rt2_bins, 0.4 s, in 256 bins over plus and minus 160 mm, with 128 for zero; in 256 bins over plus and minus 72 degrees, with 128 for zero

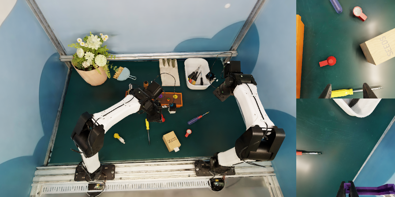R 352 -366 199, 34 -21 -92, 54 -75 37, 7. L 248 -36 139, -5 -47 -88, -100 4 4, 41. Camera -88 44 935, 49 -2 -87, -3 -100 1

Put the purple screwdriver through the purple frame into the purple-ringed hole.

0 147 116 132 131 128 120 255 130 48 103 123 127 153 138
